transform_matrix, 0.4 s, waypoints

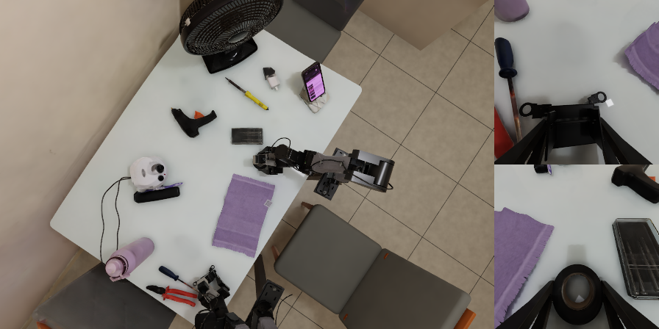R 294 -212 22, 65 36 -67, 48 -88 0, 65. L 249 317 23, 60 -31 -73, -47 -88 -1, 65. Camera 308 -123 1227, 3 -4 -100, -88 -47 0
right matrix: 0.584 0.483 0.653 0.294 0.320 -0.876 0.361 -0.212 0.746 -0.002 -0.666 0.022; gripper: 0.065
left matrix: 0.643 -0.471 0.603 0.249 -0.355 -0.882 -0.310 0.317 0.678 -0.015 -0.735 0.023; gripper: 0.065

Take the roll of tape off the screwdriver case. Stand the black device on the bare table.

right matrix: 0.579 0.475 0.662 0.292 0.313 -0.880 0.358 -0.214 0.753 0.000 -0.658 0.021; gripper: 0.061
left matrix: 0.626 -0.500 0.598 0.243 -0.352 -0.866 -0.356 0.307 0.696 0.013 -0.718 0.021; gripper: 0.061
